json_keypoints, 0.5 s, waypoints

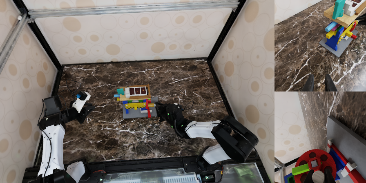R 322 -102 87, 82 37 -43, -48 4 -88, 15. L 278 253 201, 57 -63 -53, -74 -67 0, 19. Camera -113 46 927, 54 -4 -84, -7 -100 0
{"right": {"points": [224.0, -146.8, 139.4, 330.9, -102.7, 102.9, 314.0, -101.5, 72.0]}, "left": {"points": [209.9, 328.2, 264.4, 263.9, 239.3, 201.4, 293.0, 265.7, 201.3]}}

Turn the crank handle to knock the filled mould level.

{"right": {"points": [232.4, -140.7, 162.1, 340.0, -93.4, 133.0, 325.8, -91.0, 103.2]}, "left": {"points": [210.1, 328.6, 263.7, 264.1, 239.4, 201.2, 293.0, 265.4, 201.3]}}
